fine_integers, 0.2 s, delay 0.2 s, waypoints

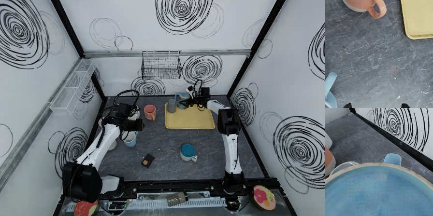R 597 -117 110, 39 85 -34, 85 -48 -23, 85. L 312 192 185, 44 -37 -81, -18 -93 33, 44. Camera -131 69 875, 65 -2 -76, -3 -100 0
59689,-11657,11030,-18971,-9051,-11341,8498,31223,19221,18473,26804,-1291,6830,4406

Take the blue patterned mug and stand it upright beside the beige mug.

58696,-11095,17151,-18000,-7239,-11413,4362,31909,17518,20602,24537,-483,8045,4448
